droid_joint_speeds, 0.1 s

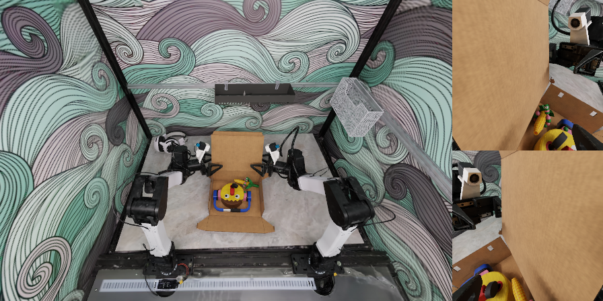R joints 12 102 50 35 -51 7, 408 -82 171, 43 89 -18, 82 -46 -33, 88. L joints -5 105 56 26 64 2, 414 110 168, 31 -93 -18, -87 -35 34, 88. Camera -128 62 890, 65 0 -76, -1 -100 -1

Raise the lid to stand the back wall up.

[0.00, 0.01, 0.01, -0.01, 0.00, -0.01, 0.00, 0.01, 0.01, -0.01, 0.03, 0.01, -0.02, 0.00]
